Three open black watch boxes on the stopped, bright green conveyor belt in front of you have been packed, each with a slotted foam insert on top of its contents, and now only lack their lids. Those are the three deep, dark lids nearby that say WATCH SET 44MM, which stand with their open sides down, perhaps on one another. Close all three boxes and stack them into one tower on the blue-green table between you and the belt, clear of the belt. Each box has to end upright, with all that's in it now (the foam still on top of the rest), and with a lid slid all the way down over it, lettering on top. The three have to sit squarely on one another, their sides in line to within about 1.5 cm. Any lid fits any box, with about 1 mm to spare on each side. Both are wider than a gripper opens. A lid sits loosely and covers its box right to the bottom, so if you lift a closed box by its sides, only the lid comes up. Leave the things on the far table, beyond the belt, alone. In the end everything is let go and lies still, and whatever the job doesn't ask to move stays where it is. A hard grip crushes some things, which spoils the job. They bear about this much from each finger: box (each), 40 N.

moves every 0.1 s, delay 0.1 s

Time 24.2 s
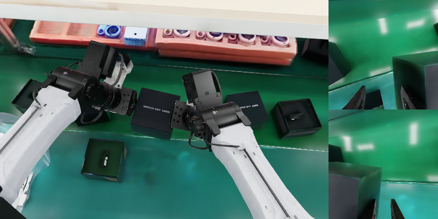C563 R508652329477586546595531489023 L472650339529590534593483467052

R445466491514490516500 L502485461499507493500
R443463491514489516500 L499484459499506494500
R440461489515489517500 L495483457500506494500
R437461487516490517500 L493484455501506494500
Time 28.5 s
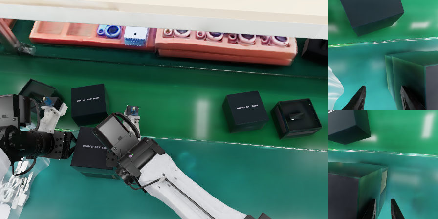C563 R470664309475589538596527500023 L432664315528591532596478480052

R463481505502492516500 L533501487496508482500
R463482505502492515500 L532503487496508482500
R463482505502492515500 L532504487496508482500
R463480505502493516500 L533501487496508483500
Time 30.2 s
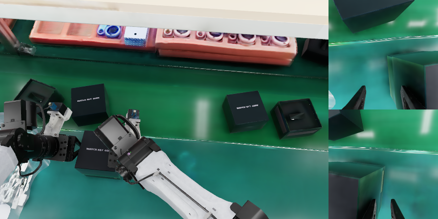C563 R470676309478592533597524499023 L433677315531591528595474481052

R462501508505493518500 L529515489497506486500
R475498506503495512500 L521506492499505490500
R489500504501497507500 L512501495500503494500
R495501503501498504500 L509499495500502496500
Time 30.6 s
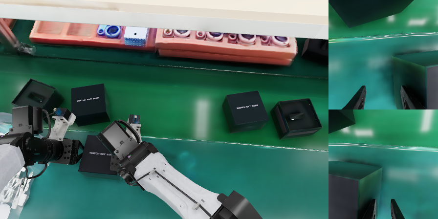C563 R470679309478592533597524499023 L433680315531591528595474480052

R502501501501499502489 L501500498500501498495
R510502499500499500489 L492501499499500501495
R519499498500499500494 L490499498498500501492
R526494496 L490495496497500500494
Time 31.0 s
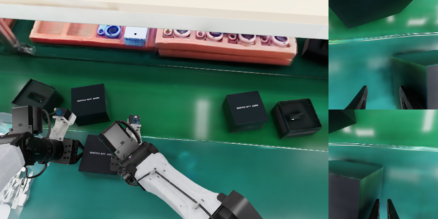C563 R471681308478592532597524499013 L432681315531591527594473480046

R522487499 L492480498498498500500
R513482501 L495468498498496500500
R507484499 L490466508498489502500
R507488497 L483467516498482503500
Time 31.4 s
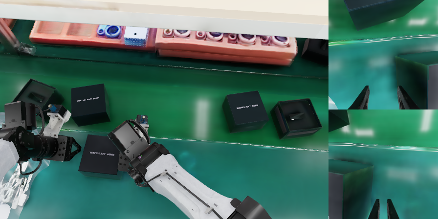C563 R475678308477592533597525499013 L430675317530591527595474482043

R508489497 L483476514498482504500
R510486498 L481484515497479504500
R512484498 L478491516494476504500
R514483497 L475492521494473504500
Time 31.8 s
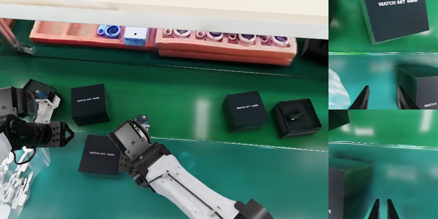C563 R476677308477592532597524500013 L425669325522592533597477498043

R516483496 L474490525495472505500
R519485494 L475491523495471505500
R522488493 L475492521494471505500
R524490491499499499507 L475493519493470505500
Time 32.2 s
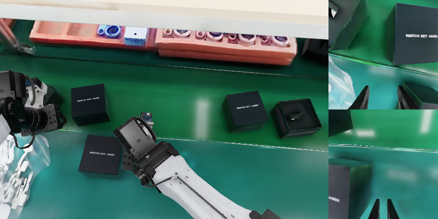C563 R480672308476591534597526500014 L417666336509593534595482526043

R523491490498499499507 L476494518493471505500
R523490490499499499511 L477494518493471505505
R523491490499499499508 L477495517493471505505
R523491490499499499511 L477496516492470505505
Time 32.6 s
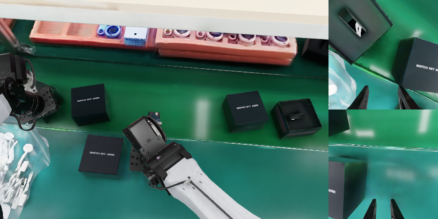C563 R485669306476591534597525499026 L411665344499595532587485546047

R521492491499499500507 L477496514491470505500
R520493491499499500511 L477497513491471504500
R519494491499499500508 L478497511490471504500
R518494491499499499511 L477498513490471504505
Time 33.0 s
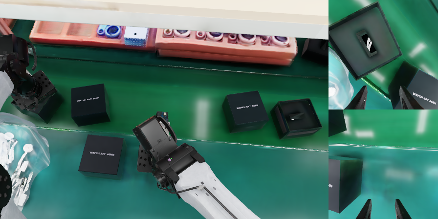C563 R489667305476591534597525499039 L405664354489596526573490567049

R517494492499499499507 L476499514490472504505
R513496493 L483500503491479503500
R512498493499499500506 L485502499492482503500
R510498493499499500506 L487501497493484503500
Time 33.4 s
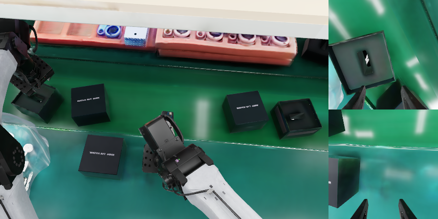C563 R492665305477591534597525499048 L401664362484597520559493580053

R511498493 L484499504496484504500
R510497494 L485502503496486504500
R509498494 L487503496495488503500
R508498494 L488504493495490503500
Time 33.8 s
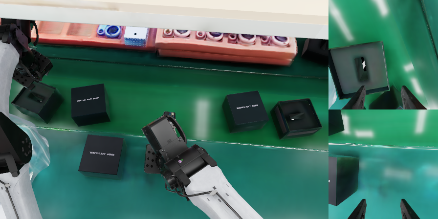C563 R493665304476591534597525499051 L398664368481596519551493586053

R508498494 L489505491496491503500
R508498494 L489506492497492504500
R509498495 L490507494498492504500
R509498495 L490509496498492504500
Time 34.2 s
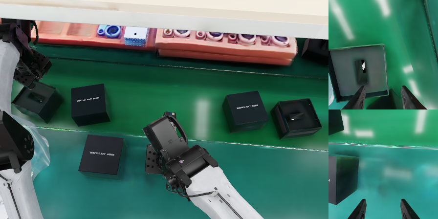C563 R493664304476591534597525500051 L397665369480596518547493588053

R509498495 L489510497498492504500
R508498494 L490509497498493504500
R507499494 L491507496498494503500
R507499494 L491504495498495503500
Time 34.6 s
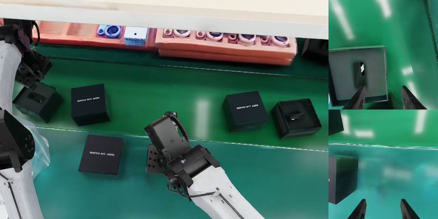C563 R494664304476591534597525500051 L397668369479596518544493590053

R506499495 L492502495498495503500
R506499495 L492502494497496503500
R505499496 L493502494497496503500
R503500497 L493501494498497503500
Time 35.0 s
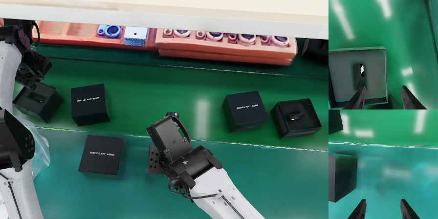C563 R495664303476591534597525500051 L396668369478596517542493590053

R502501498 L495500494498498502500
L497499495
L500499496
L501499497
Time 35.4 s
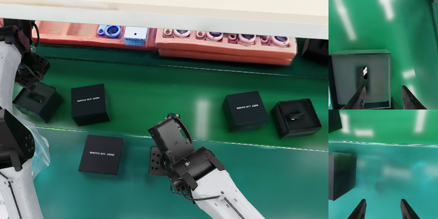C563 R496664303476591533597525500051 L394668368476596516541495591053

L501499498
hold
hold
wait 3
L501498500
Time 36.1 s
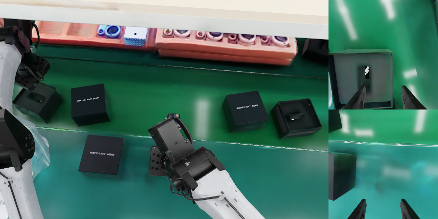C563 R496664302476591533597525500051 L394669368476596515540496591053

L501498501
L501497501
L501497501
L501497501
L501497501
L501498501
L501497501
L501498501
L498506500499499501500
L496514500497499501500
L496522501497499501500
L496530502496499500500
L496536502496499500500
L496541501496499500500
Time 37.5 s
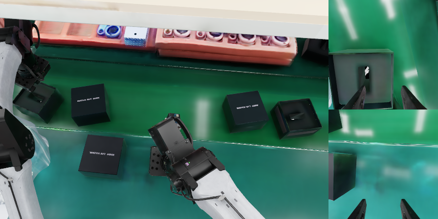C563 R496664302476591533597525500051 L394671368476596514540497591053

L497538500496499500500
L497532500497499501500
L496524502
L496522501
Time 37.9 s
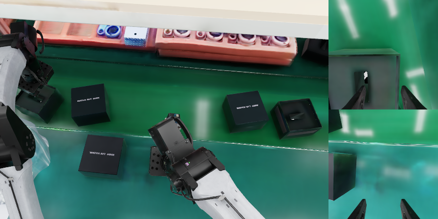C563 R496664302476591533597525500051 L394677367477597511540499591053

L496517501
L496515501
L496514501498499501495
L497513501498499501495
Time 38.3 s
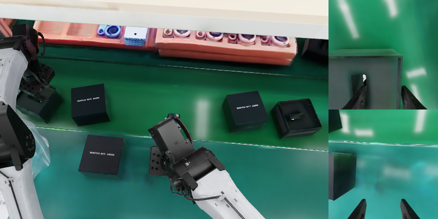C563 R496664302476591533597525500051 L394678367477597511540499591052

L497513501498499501492
L497512501498499501492
L497508501499499501492
L498503502500500500492
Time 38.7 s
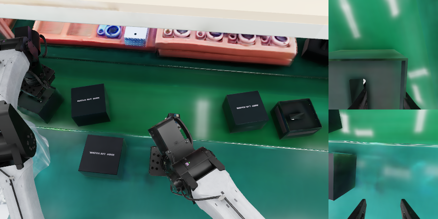C563 R496664302476591533597525500051 L394681367476597509540501592041

L498501502501500500492
L498501501501500500492
L498501501500500500495
L498501500500500500506
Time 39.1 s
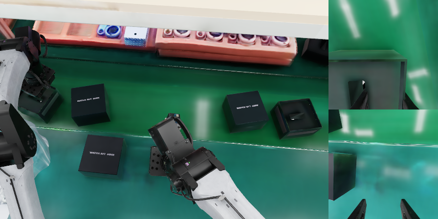C563 R496664302476591533597525500051 L394681367476597510540501592040

L499488498499503500500
L500476497498506500500
L500455499501512501500
L502437499505518502500
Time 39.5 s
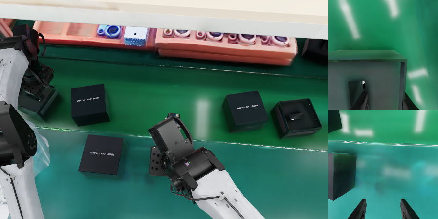C563 R496664302476591533597525500051 L393677369475596512542500591040

L505428493506522503500
L508416490508524503500
L508426491508519502500
L520442483502518499500
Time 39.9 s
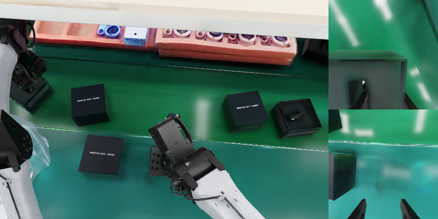C563 R496664302476591533597525500051 L392661369475594521558497581040

L531460475495518497500
L538469470491518495500
L544467468495520496500
L549462468499522497500
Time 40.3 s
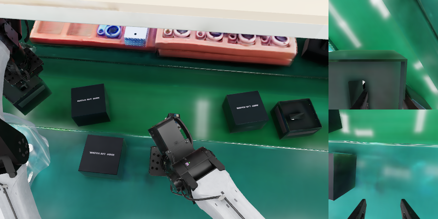C563 R496664302476591533597525500051 L397658363479596516568503573040

L545461470503521497500
L542464475506520498500
L540472477506520498500
L541480474505519498500
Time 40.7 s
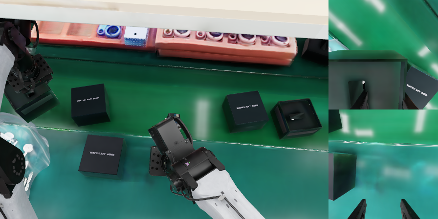C563 R496664302476591533597525500051 L409652352483597517580504560040

L542481474505520497500
L543479473505520497500
L542478473506520497500
L542480472505520497500
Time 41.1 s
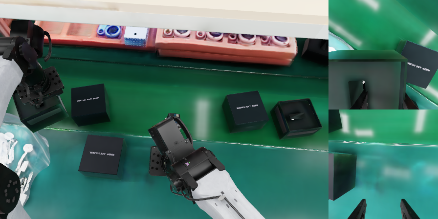C563 R496664303476591533597525500051 L421651342487597519590504543040

L542483470505519497500
L542484470504519497500
L542486468504519497500
L542486468504519497500
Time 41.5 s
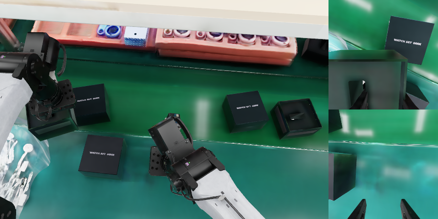C563 R496664303476591533597525500051 L430650334490597520596504529040

L540488467504518497500
L540489467504517496500
L540491467503517496500
L539491468503516496500
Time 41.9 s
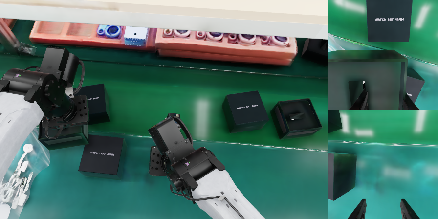C563 R496664303476591533597525500051 L441649324494597522599504513040

L538493469503515496500
L533494471503513496500
L528495475503511496500
L523495479502509496500
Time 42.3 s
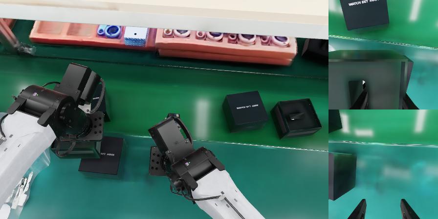C563 R496664303476591533597525500051 L451650316497597522600504499040

L519494483502507496500
L515496485502505496500
L513497486502504496500
L511497486503503496500
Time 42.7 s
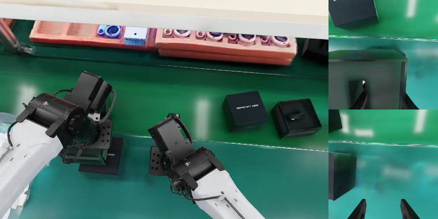C563 R496664303476591533597525500051 L455651313498598522600504493040

L511497487503503496500
L511496488503503496500
L510496489503503496500
L509496490503503496500
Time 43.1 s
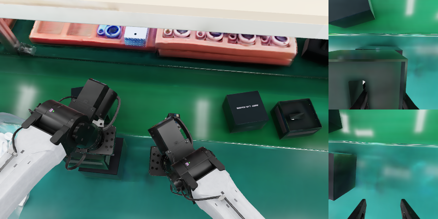C563 R496664303476591533597525500051 L457653311499598522599503490040

L507494491502502496500
L505492493502501496500
L505492494503501496500
L505492494503501496500
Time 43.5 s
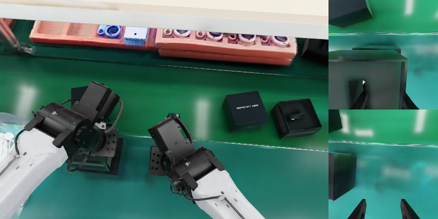C563 R496664303476591533597525500051 L458654310499598522599503490040

L505492493503501496500
L504493494502501496500
L503496496
L502500498
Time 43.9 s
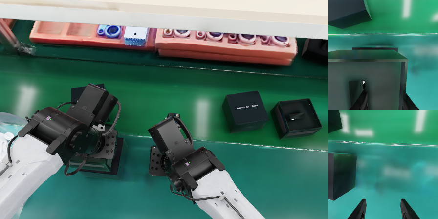C563 R496664303476591533597525500051 L459651309502597525599501489040

L501502498
hold
hold
hold
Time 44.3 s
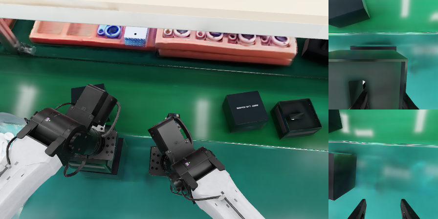C563 R496664303476591533597525500051 L459652308503597524599500489040

hold
L501506501
L501512501
L501515500
L501514501
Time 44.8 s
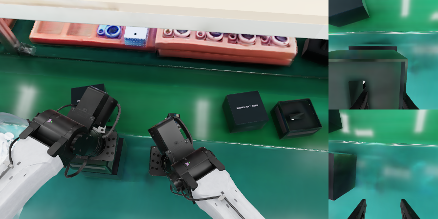C563 R496664303476591533597525500051 L459655308503597523599500489040

L501510502
L501507502
L501503502
hold
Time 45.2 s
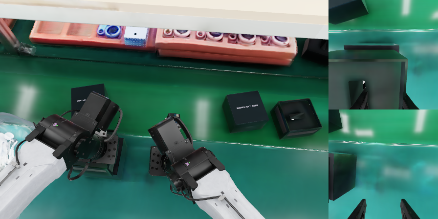C563 R496664303476591533597525500051 L459658307503597523599500489040

L501501502500500501514
L501500502500500501513
L500500501500500501508
hold
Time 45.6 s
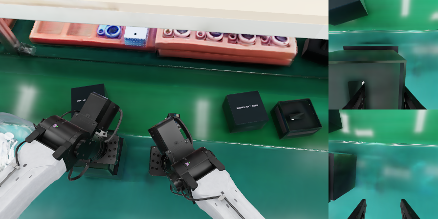C563 R496664303476591533597525500051 L459658308503597524599500488053

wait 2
L497493497498500502500
L495485493496500503500
R496494505 L497471494497501502500
R493488511500498499500 L498462494497502501500
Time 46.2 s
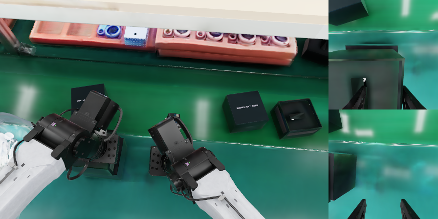C563 R495663303476591533597525500051 L459651308503597525599500489053

R492485513 L498466494497502501500
R487483520500497498500 L488476503496502500500
R485485523499495497500 L479487512496502499500
R483486526499495497500 L475491519496502498500
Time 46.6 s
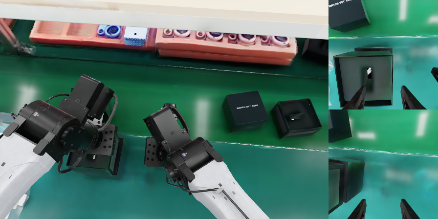C563 R491657310475590536596526502051 L457643311504596526599499490053

R481488528500494497500 L474495523497502496500
R481491528500494497500 L476498525498503495500
R480492530500494497500 L475502525499503494500
R480496531500494497500 L475504527500503493500
